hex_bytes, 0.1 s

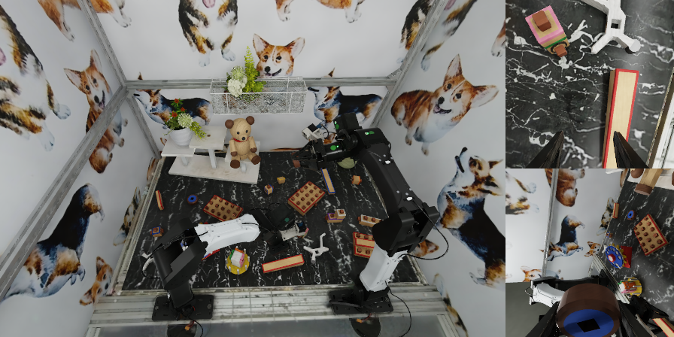R 140 512 478, -95 31 -3, 29 91 29, 51. L 108 802 315, 40 92 7, 28 -5 -96, 47. Camera 884, 0 76 65, 100 0 0

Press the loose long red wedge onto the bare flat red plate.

800800800800800800E6A7D28437EF8037D18267A3
